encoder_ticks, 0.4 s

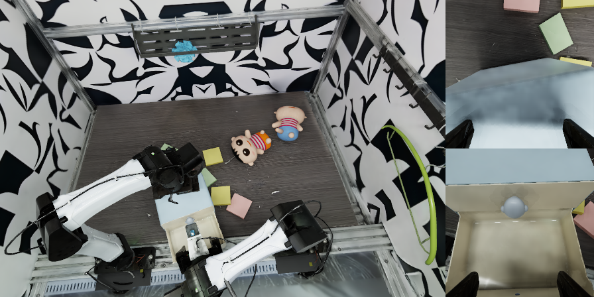R joints 112 107 82 -71 46 100, -2 41 133, 70 19 -69, 25 -97 -1, 75. L joints -57 84 77 -77 -10 -62, 172 94 176, 21 -1 -98, 10 -100 3, 88. Camera -170 -38 909, 55 -3 -83, -8 -100 -2
3323,3260,2976,1239,2576,3183,75,1396,3002,2926,1171,1938,1348,88

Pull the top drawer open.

3244,3230,2902,1391,2670,3037,76,1401,3011,2907,1178,1951,1352,88
